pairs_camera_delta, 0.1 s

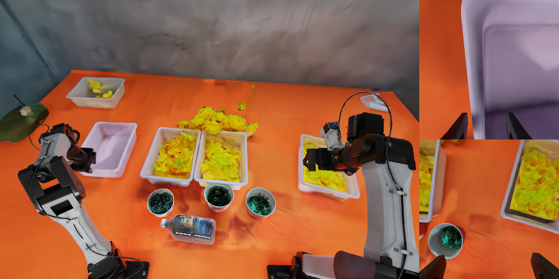R 365 77 636, -3 22 97, 100 3 2, 92. L -526 124 853, -2 52 85, 4 -85 52, 43. Camera 834, 3 -66 -75

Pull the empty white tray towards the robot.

L: position x=+5 y=+14 z=+12 rotation rx=-1.1 ry=+0.8 rz=+0.0 grip=-1
